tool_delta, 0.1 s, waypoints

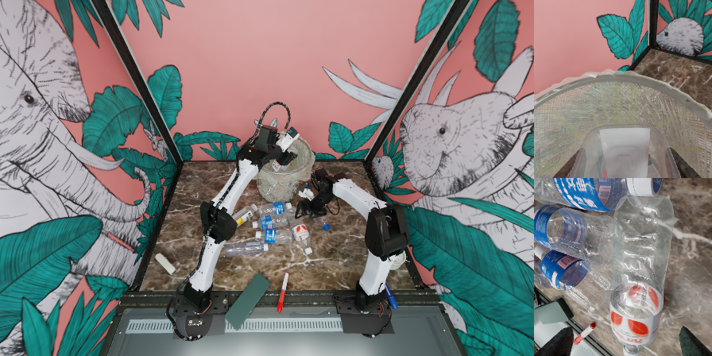R 168 785 417, -47 87 -16, 83 50 25, 81. L 104 588 629, 67 47 57, 58 13 -80, 60. Camera 890, 0 78 63, 100 0 0

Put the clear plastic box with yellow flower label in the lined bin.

R500501510500500500501 L511499496501504501495
